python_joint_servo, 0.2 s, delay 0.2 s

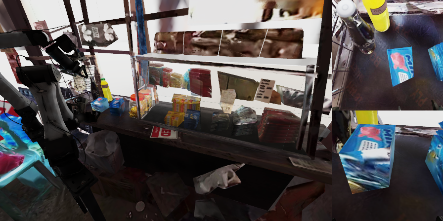R joints 65 119 27 74 38 10, 261 87 41, 87 43 -24, 44 -90 1, 91. L joints -23 75 81 -69 -22 -33, 295 171 258, 54 18 -82, 27 -96 -3, 91. Camera -56 -716 469, 71 50 -50, 58 -82 -1
right.servo_j([1.134, 2.083, 0.477, 1.297, 0.655, 0.177])
right.gripper.move(0.091)
left.servo_j([-0.408, 1.311, 1.415, -1.200, -0.385, -0.581])
left.gripper.move(0.091)

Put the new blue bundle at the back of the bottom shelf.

right.servo_j([1.131, 2.166, 0.565, 1.330, 0.655, 0.166])
left.servo_j([-0.391, 1.338, 1.521, -1.261, -0.346, -0.554])
